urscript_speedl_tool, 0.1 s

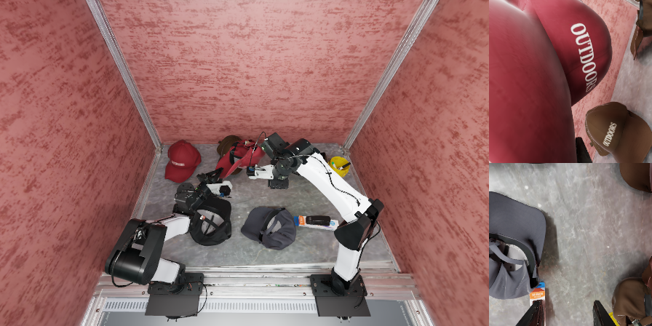R 119 638 428, -13 96 25, 7 -24 97, 38. L -87 652 488, 59 -7 80, 38 90 -20, 8. Camera 890, 1 77 63, 100 -1 0

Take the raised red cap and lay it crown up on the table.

speedl(in_tool([-0.025, 0.004, 0.089, 0.48, 0.13, 0.52]), a=5) # right
rq_move(145) # right
speedl(in_tool([-0.077, -0.013, -0.095, 0.03, -0.24, -0.67]), a=5) # left
rq_move(255) # left
